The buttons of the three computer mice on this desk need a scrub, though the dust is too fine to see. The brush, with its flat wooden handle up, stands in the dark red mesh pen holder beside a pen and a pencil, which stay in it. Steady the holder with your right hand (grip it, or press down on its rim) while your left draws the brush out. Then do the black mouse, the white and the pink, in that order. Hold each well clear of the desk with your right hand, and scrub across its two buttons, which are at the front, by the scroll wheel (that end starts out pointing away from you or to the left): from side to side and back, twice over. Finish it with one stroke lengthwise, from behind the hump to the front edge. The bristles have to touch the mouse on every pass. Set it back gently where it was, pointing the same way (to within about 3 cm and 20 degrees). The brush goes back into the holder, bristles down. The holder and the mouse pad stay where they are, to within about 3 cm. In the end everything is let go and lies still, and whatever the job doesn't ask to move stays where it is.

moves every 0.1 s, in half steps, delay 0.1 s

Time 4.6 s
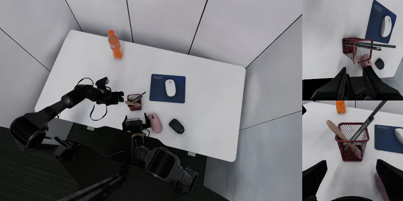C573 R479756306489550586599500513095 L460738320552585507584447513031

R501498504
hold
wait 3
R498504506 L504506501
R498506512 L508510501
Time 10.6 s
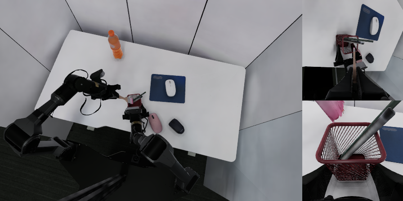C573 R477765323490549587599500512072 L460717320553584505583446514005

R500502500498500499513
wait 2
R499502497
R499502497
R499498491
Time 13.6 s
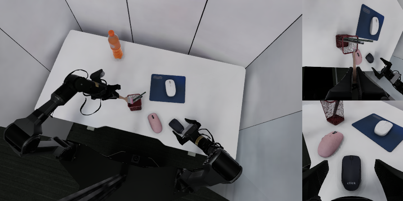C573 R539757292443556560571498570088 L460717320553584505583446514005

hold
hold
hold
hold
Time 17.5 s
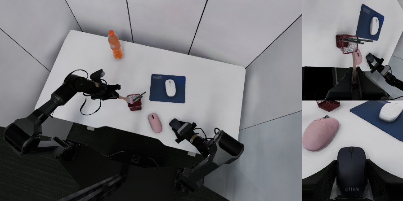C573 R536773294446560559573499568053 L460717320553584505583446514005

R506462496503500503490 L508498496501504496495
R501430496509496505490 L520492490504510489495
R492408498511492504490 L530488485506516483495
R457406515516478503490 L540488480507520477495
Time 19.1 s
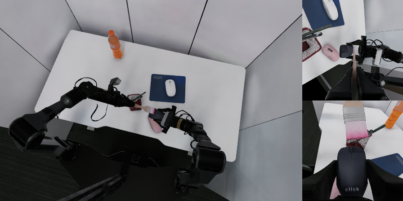C573 R507746304423549541539485591053 L480717309583555488551417476005

R499482515508500502490 L508514496
R500484513506500502490 L506514496
R499486508 L503514497
R499492504 L503514497
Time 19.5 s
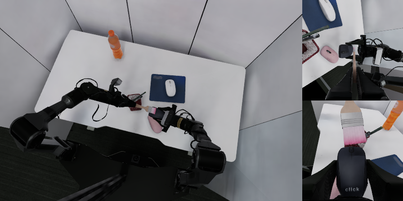C573 R507744306423548542539483590053 L481717309584553488549417474005

R499496502 L503514497
L503510497
L503506499
hold
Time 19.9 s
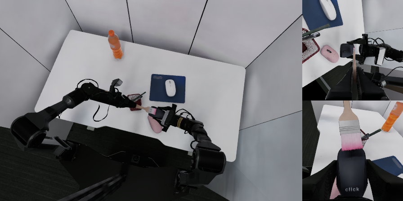C573 R507743306423547542539482590053 L481719309584553488549417475005

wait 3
L498508499499500504495
L496516499499498508495
L490522497511506512495
L484526497521514513495
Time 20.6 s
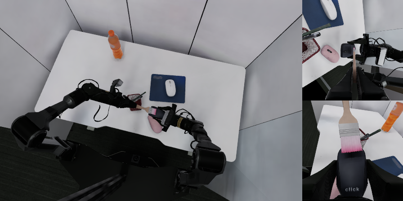C573 R507743306423547542539482590053 L482720309583554488551417475005

L482524486539536511495
L481520475551554506495
L482516471552556502495
L482514471546554500495
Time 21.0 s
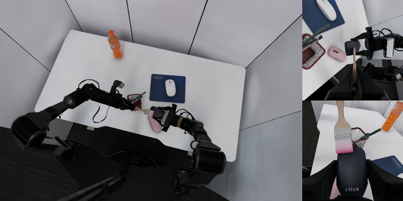C573 R507744306423548542539482590053 L479723307578560485545429446005

L492506487515520501495
L501498503487488502495
L508496521452450505495
L509494537429424506495
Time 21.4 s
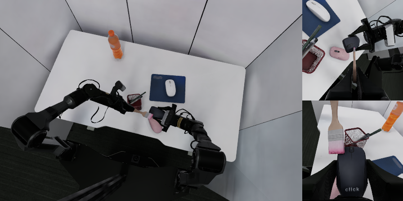C573 R507744306423547542539482591053 L479723305577561482542431441005

L507496549416408506495
L502502558413402507495
L497506554429418506495
L495506542446436505495
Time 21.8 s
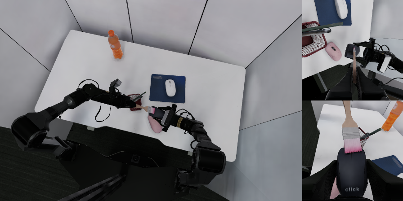C573 R507744306423548542539482590053 L481722311581558493559419500005

L497504516482480503495
L500500494513514500495
L495502475549552499495
L490508461571578500495
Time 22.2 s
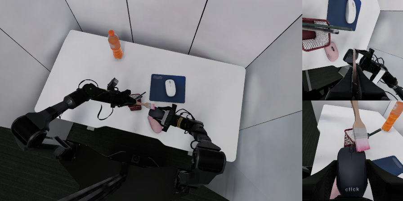C573 R507744306423547542539483591053 L481722314581559498558420514005

L485512449584594500495
L481516443587600499495
L479518453571584500495
L483516463553564498495
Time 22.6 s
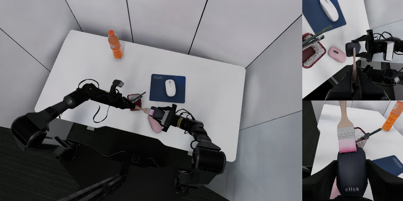C573 R507744306423547542539483591053 L480722308579560487548426453005

L492508485515522501495
L501500503487488502495
L506498521452450505495
L509496537428424508495
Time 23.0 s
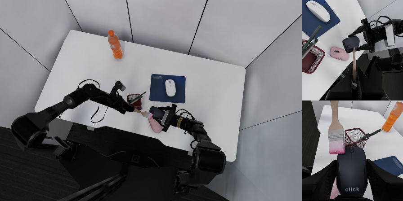C573 R507743306422547542539483591053 L479723305577561483541431441005

L507498549415408508495
L504502560413400507495
L498506558430416507495
L493508546446434505495
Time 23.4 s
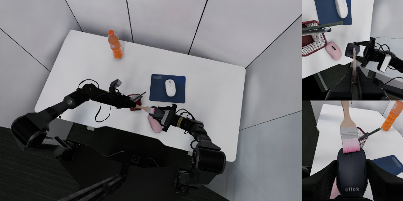C573 R508744307423548543539482590053 L481722311581559493559419500005

L497504516483480501495
L500500494513514500495
L495504475549552499495
L489510463571576500495
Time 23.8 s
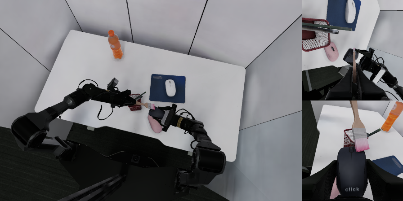C573 R507743306423547543539483590053 L481722314581559498558420514005

L485514451584594500495
L480518445586600501495
L480520451569584501495
L483516463552564500495
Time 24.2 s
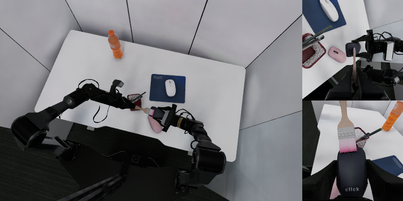C573 R507744306423547542539483591053 L479722308579560487548426453005

L497502484511518497495
L512488502476480496495
L519478513447456495495
L523472520435444493495
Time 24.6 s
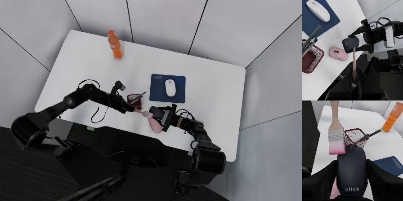C573 R507743306422546542539483590053 L479722306578560483542429444005

R502504501 L524468516459450510495
R503504499 L525464514485458527495
R503504499 L547468498502474526495
R502504501 L565470488509486518495
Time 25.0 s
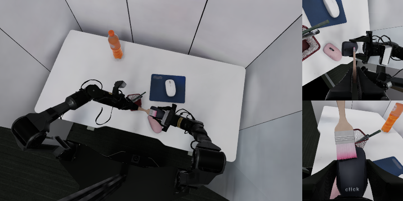C573 R507743306422546542539483590053 L484719306577563490559424473005

R502504501 L561484486510496509495
R503504499 L549498491506498506495
L531512502505500504495
L519520506505500504495
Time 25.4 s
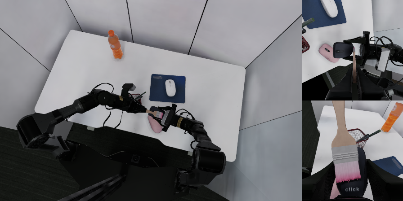C573 R507743306422547542539482590053 L493718303573568493564429472005

L511518512
L506516515
R497498497 L497512510
R495498496 L489510507501502503495
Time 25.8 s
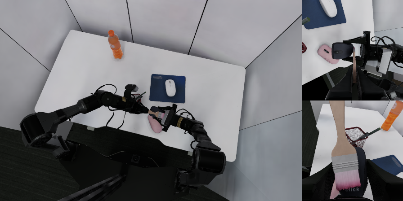C573 R508744307423548543539482590053 L496720303572569493564429471005

R497498497 L480504508503502503495
R497498497 L472500510503504505495
L463498511503504505495
L455496517502504507495
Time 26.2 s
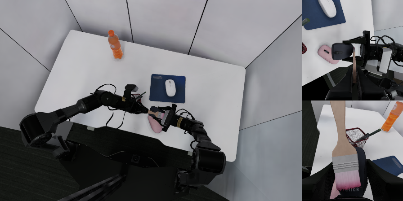C573 R507743306423547542539482590053 L495720303573568492563429469005

L450498519502504507495
L449500521502504507495
L448504523503502505495
L448506523503502505495
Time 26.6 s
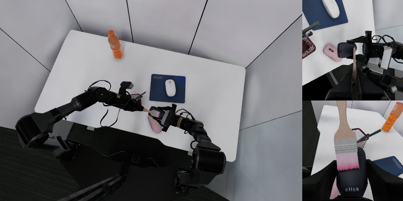C573 R507743306422547542539482590053 L489718305572569491564430468005

L448512523503502505495
L448516523500502506495
L448516523500502506495
L448512523500502506495
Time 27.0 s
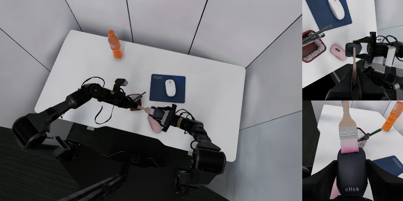C573 R507744306423547542539483590053 L482719309571570491564431467005

L455500517499498502495
L461488510499496497495
L470472501498494493495
L479458493499492489495
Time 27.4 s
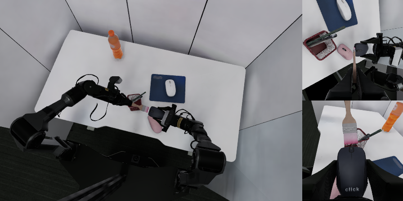C573 R507743306422547542539483591053 L475720312570571492565431469005

L484460491499492489495
L489468490501492490495
L491480495500494494495
L494486498
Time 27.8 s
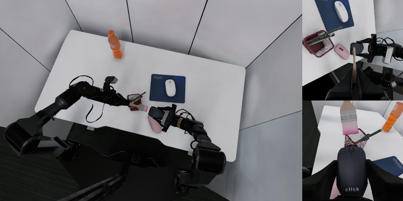C573 R507743306422547542539483591053 L473716310574567494563428471005

L495488503
L495490503
L495490503
L495490503
L497492503
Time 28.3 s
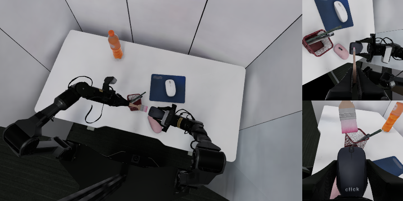C573 R507743306422547542539483591053 L473715310575566494562427471005

L497496501
hold
hold
hold
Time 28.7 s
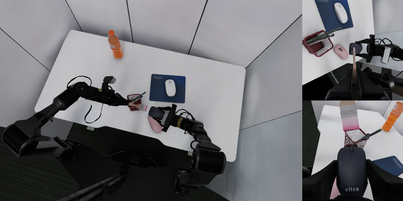C573 R507743306423547542539483590053 L473714311575566495562427471005

hold
R509504497498504499490
R519510494496508499490
R547524479492520499490
R569536468485528499490
R588546457484536499490
R598550452482540498490
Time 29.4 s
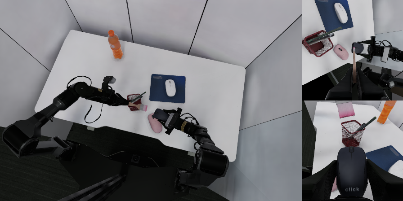C573 R516747303428550549549487586053 L473714311575566495562427472005

R599556448480540498490
R599560448480540498490
R569570462482530496490
R541580471484520497490
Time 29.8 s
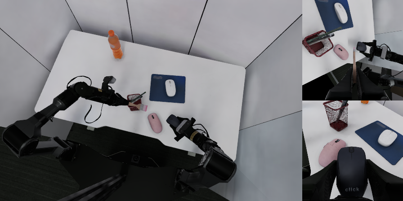C573 R533756296442556559569495572053 L473714311575566495562427472005

R513580487489510496490
R501576498492506498490
R493556502494502498490
R491538501
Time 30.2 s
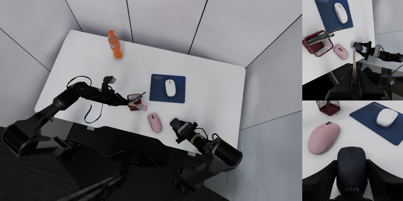C573 R537768294448561560574498567053 L473714311575566495562427472005

R491522501
R491514501
R493506502
R494502504
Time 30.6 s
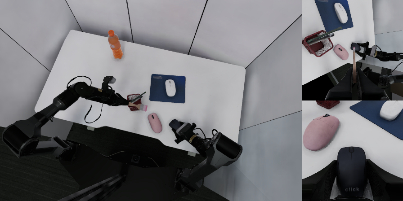C573 R536772294449563559574498567053 L473714311575566495562427472005

R494500504
R493500502
R493500502
R495500503
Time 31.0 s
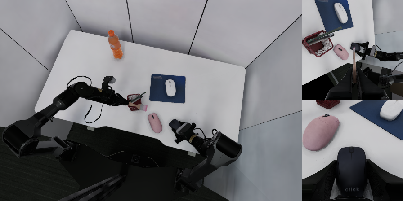C573 R536772294449563559574498567053 L473714311575566495562427472005

hold
hold
hold
hold
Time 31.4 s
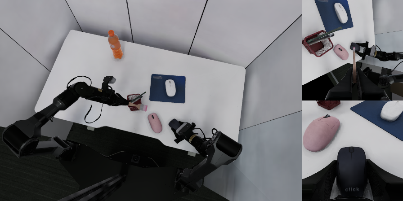C573 R536772294448562559574498567053 L473714311575566495562427472005

R500500500501500498537
R500500500501500498537
R500500500498500499529
R501500498498500499510
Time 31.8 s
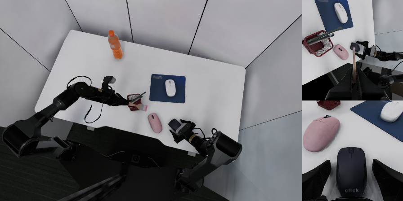C573 R535772294448562559574498568084 L473714311575566495562427472005

hold
hold
hold
R503492497
R504482495500500500500
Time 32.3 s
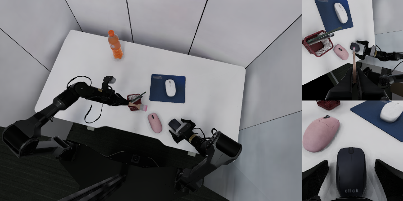C573 R536772295448562559574498567089 L473714311575566495562427472005

R505458491503500503500
R508438488503500505500
R505434525503512505500
R498440558500522506500
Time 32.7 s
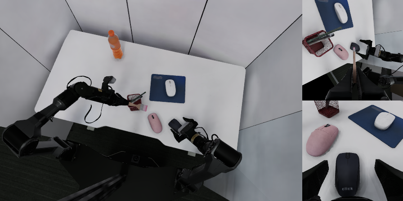C573 R537764295448560562574496567089 L473714311575566495562427472005

R492462601498536506500
R494476633499544504500
R493486649499550504500
R492490653499552504500
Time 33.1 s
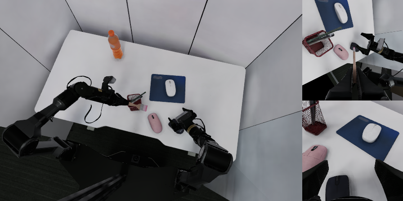C573 R534757312458558569584497554089 L473714311575566495562427472005

R491496651499552504500
R491498649497552503500
R489500635497548503500
R490502621497542503500
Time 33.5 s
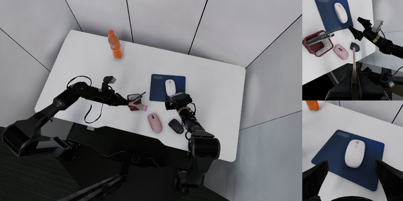C573 R532755337478557579596498528089 L473714311575566495562427472005

R491506585495530503500
R493508554495520503500
R496508526496510501500
R499508510496504499500
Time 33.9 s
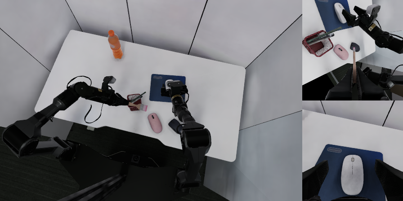C573 R529755352490558581599501511089 L473714311575566495562427472005

R501508503
R499506502
R499506502
R499504502
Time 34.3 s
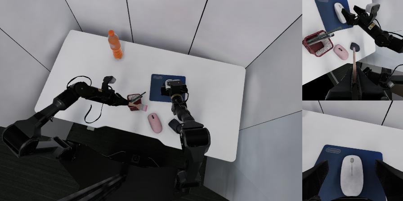C573 R530755352492559581599500510089 L473714311575566495562427472005

hold
hold
hold
hold
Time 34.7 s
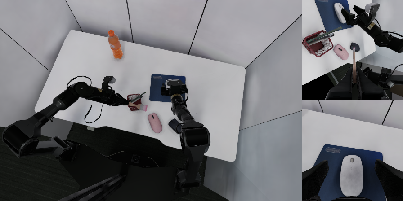C573 R530756352492559580599500511089 L473714311575566495562427472005

R499508502
R499514502497502501500
R500530506
R499544508496504501500
R498556512
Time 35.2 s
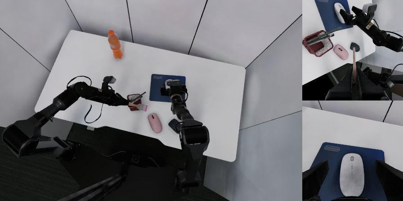C573 R529760353492561579600500510089 L473714311575566495562427472005

R499560515496504499500
R499546515
R500532513500502500500
R501516511
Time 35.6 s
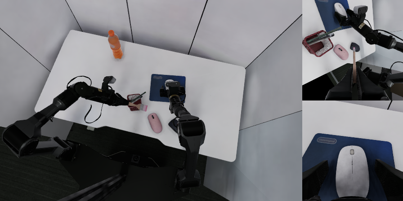C573 R529770354494564576600500508089 L473714311575566495562427472005

R501506511
R501500509
R500496506
R501494504
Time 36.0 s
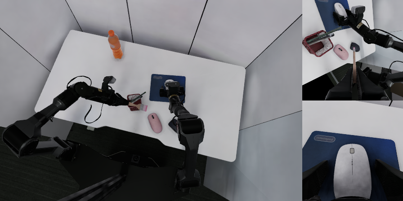C573 R529773355494565576600500508089 L473714311575566495562427472005

R501494504
R501494504
R501494504
R501496503
hold
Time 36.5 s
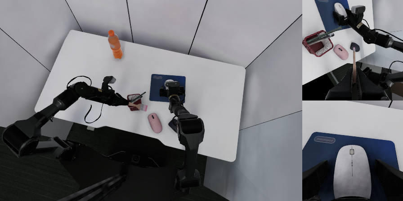C573 R529772355494564577600500508089 L473714311575566495562427472005

hold
hold
hold
hold
R501500498498500499460
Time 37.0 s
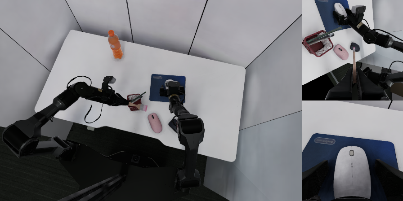C573 R529772355494563577600500508089 L473714311575566495562427472005

R501500498498500499460
R501500498498500499460
R501500498498500499460
R501502498498500499460
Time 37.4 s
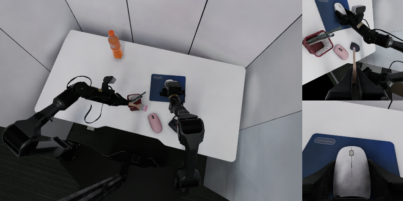C573 R529772355494563577600500508057 L473714311575566495562427472005

R500500500498500499460
R499496497
R499492496
R500476494502500501490
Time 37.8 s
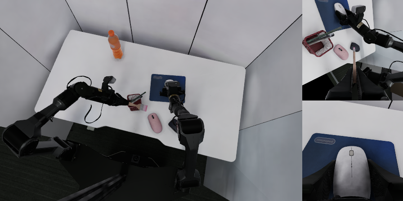C573 R529772355494564577600500508057 L473714311575566495562427472005

R501462490
R497432476509494499490
R495408465513488500490
R481416443517468499490
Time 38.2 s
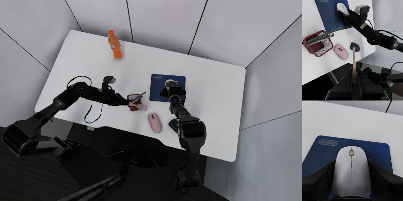C573 R529765352493563578600500509057 L473714311575566495562427472005

R467432428518452497490
R457452412518440495490 L504502499498502499495
R447458405518432497490 L509502499
R442458401519428500490 L518508495497504495495
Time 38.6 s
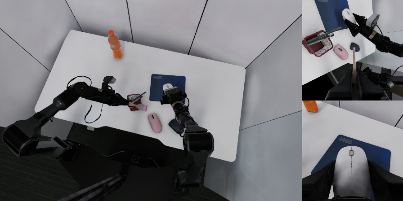C573 R525755340474557578594496534057 L473714311575566495562427472005

R439458398519426500490 L529514495496504492495
R438458393517426499490 L539520492495506490495
R437458389517424499490 L544526489493506489495
R442462393515428501490 L542526488492506491495
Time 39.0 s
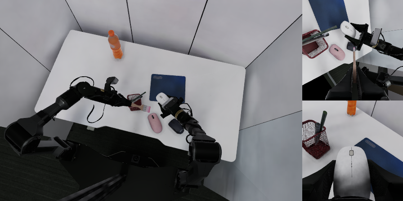C573 R516749324445552566572489568057 L477715309578562492558423472005

R448466395513432500490 L539526490492506491495
R460474415508450501490 L530522493496504494495
R472482436505464504490 L523518495497504495495
R485488463501480504490 L514514496
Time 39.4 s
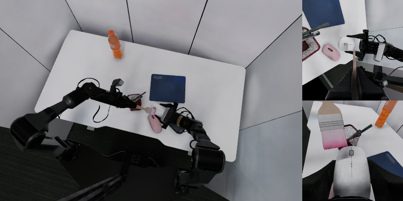C573 R509744310427549547544482588057 L482718308581557487553419474005

R492492480501490504490 L509512499
R495494488 L505512497
R496494492 L505510497
R496494492 L505510497
